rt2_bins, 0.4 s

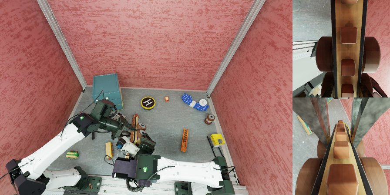R 155 -20 284, 85 7 -53, 49 -45 74, 75. L 196 31 287, -2 -85 -52, 50 -46 74, 31. Camera -78 -48 896, 63 3 -77, 6 -100 1

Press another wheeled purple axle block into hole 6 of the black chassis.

0 128 119 122 114 133 128 164 130 130 132 127 125 131 255
